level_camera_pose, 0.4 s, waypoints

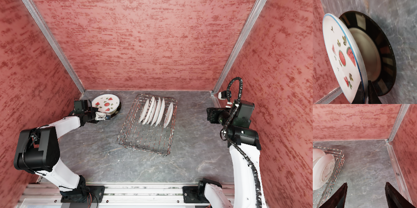R 294 504 378, 1 53 85, 100 0 -1, 59. L -386 723 509, 11 72 68, -12 69 -71, 9. Camera 799, 1 77 63, 100 -1 0
R574626345501553585600500499059 L404681377511572568488569429009

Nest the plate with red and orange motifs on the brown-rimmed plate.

R574626345501553585600500499060 L403683381511564576487577437000
